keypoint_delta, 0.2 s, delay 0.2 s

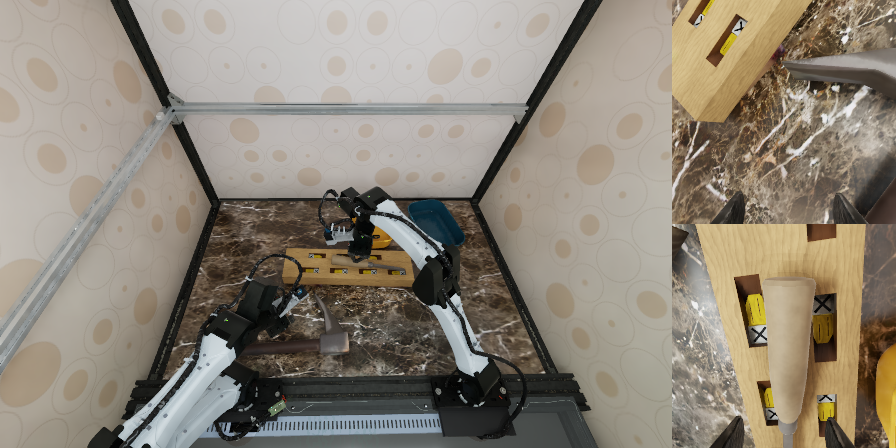R 76 752 501, -9 100 -1, 14 2 99, 51. L -138 770 323, 27 81 52, 59 29 -75, 54. Camera 886, 1 77 64, 100 -1 0

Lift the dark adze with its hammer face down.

R501495497500502501503498509 L528496484475519418519544437
